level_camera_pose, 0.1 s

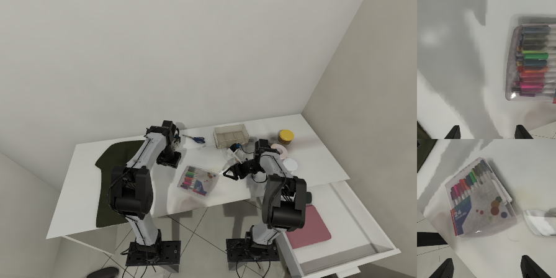R 109 752 427, -72 67 16, 58 46 67, 63. L -164 748 456, 1 100 7, 96 1 -29, 50. Camera 883, 1 77 64, 100 -2 0
R527688357428567516558546567063 L459687364501600507596501471050

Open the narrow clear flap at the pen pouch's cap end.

R527682359426563523566561544064 L461691366500600503594501466049
